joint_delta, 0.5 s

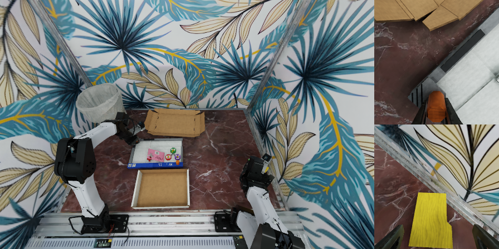R joints -19 57 17 0 31 12, 224 -471 78, 44 -70 -56, -76 -62 18, 89. L joints -3 115 84 -44 12 39, 431 251 38, 22 -21 -95, -70 -72 0, 20. Camera -38 -64 798, 62 -1 -78, -1 -100 1

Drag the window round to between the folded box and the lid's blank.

R500500500500500500501 L505503504489500515525
